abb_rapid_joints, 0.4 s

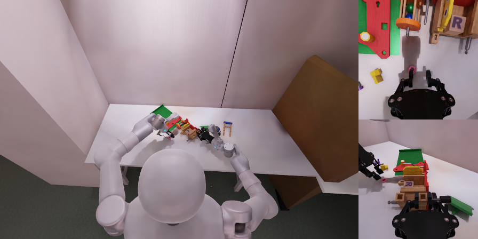R joints 35 40 -46 -76 47 4 23, 604 -131 80, 70 69 -22, 70 -71 -1, 18. L joints -83 21 90 -61 -91 63 4, 585 72 55, 28 -25 -93, -61 -79 3, 29. Camera -122 -31 1109, 63 4 -78, 4 -100 -1
T_ROB_R: MoveAbsJ [34.6,40.3,-45.7,-76.2,46.6,4.0,22.7], vmax, fine, tool0;
T_ROB_R: g_MoveTo 18.0;
T_ROB_L: MoveAbsJ [-82.8,21.4,90.2,-61.3,-90.9,63.3,3.7], vmax, fine, tool0;
T_ROB_L: g_MoveTo 28.6;

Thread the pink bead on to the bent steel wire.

T_ROB_R: g_MoveTo 3.7;
T_ROB_L: MoveAbsJ [-87.4,17.6,96.3,-54.9,-92.8,66.6,0.4], vmax, fine, tool0;
T_ROB_L: g_MoveTo 28.2;
